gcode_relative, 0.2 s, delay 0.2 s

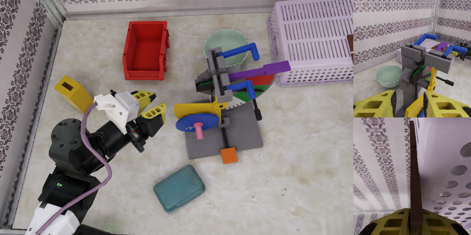R 481 -384 88, 87 49 -4, -4 -1 -100, 5. L 282 147 280, 72 -69 -9, -69 -72 2, 26. Camera -2 15 853, 40 14 -91, 6 -99 -13

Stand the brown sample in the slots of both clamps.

T1 G91 G1 X-7.0 Y5.5 Z15.9 A-0.6 B2.0 C-0.4 S0.0
T2 G91 G1 X0.0 Y0.0 Z0.0 A0.0 B0.0 C0.0 S26.0
